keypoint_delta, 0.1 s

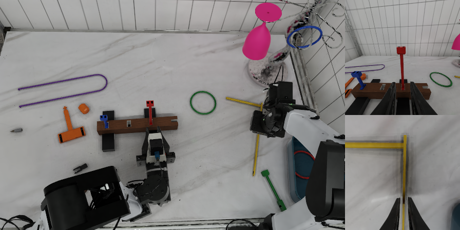R 348 826 351, 8 96 27, 97 -2 -23, 16. L -9 719 285, -13 -4 99, 99 1 13, 26. Camera 849, 6 90 42, 100 -6 0

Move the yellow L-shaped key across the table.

R500508503494501495502501493 L500500500504500500495500499
